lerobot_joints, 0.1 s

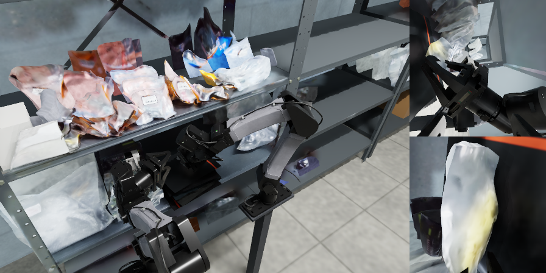R joints 56 72 45 -24 31 113, 247 -7 137, 72 16 -67, -61 -30 -73, 16. L joints 1 37 9 31 73 -83, 184 79 215, 33 -94 0, -14 -5 99, 69. Camera -467 357 856, 66 -43 -61, -55 -84 0
{"right_j1.pos": 56.2, "right_j2.pos": 72.4, "right_j3.pos": 45.2, "right_j4.pos": -23.5, "right_j5.pos": 31.4, "right_j6.pos": 113.0, "right_grip.pos": 18, "left_j1.pos": 1.5, "left_j2.pos": 37.5, "left_j3.pos": 9.0, "left_j4.pos": 30.6, "left_j5.pos": 72.8, "left_j6.pos": -82.6, "left_grip.pos": 75}

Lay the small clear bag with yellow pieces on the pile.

{"right_j1.pos": 56.1, "right_j2.pos": 74.1, "right_j3.pos": 42.1, "right_j4.pos": -18.1, "right_j5.pos": 30.4, "right_j6.pos": 112.9, "right_grip.pos": 0, "left_j1.pos": 1.5, "left_j2.pos": 37.5, "left_j3.pos": 9.0, "left_j4.pos": 30.7, "left_j5.pos": 72.8, "left_j6.pos": -82.6, "left_grip.pos": 76}
